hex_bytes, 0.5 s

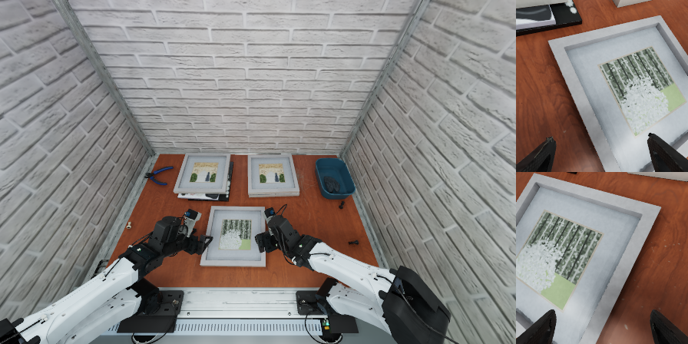R 38 729 265, -43 77 47, 88 23 43, 86. L -217 722 260, 44 73 52, 87 -22 -43, 83. Camera 802, 1 78 63, 100 -1 0

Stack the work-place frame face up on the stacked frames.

79B76982E82E8147E91667F289E8567C27F17FB206
